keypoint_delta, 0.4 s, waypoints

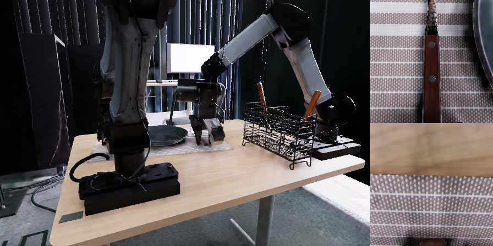R 68 233 690, -4 98 20, -96 2 -26, 42. L -205 231 626, -13 81 57, 97 0 24, 41. Camera 249, 0 24 97, 100 0 0

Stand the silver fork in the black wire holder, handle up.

R499499500490500496510499503 L501500501489500496507500500
